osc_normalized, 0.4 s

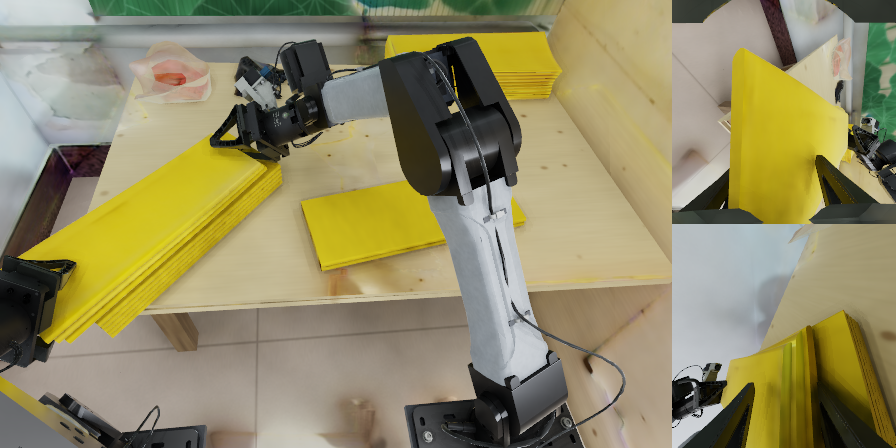R 459 111 85, 7 89 -44, 43 -42 -80, 61. L 208 315 69, 77 -14 -62, 55 -35 76, 74. Camera -81 1 569, 60 -9 -80, -10 -99 5

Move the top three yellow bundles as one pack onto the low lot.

[0.003, -0.003, 0.002, -0.010, 0.006, -0.001, -0.21, 0.005, 0.004, 0.165, 0.003, -0.001, -0.012, -0.39]
